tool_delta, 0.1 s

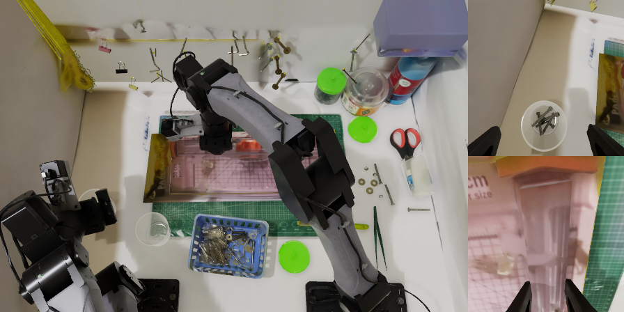R -61 817 337, -5 100 -6, -1 6 100, 35. L -318 733 188, -17 73 67, 97 0 24, 89. Camera 861, -2 94 35, 100 3 0

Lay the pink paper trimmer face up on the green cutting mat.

R488488500504494501465 L500500500500500500501
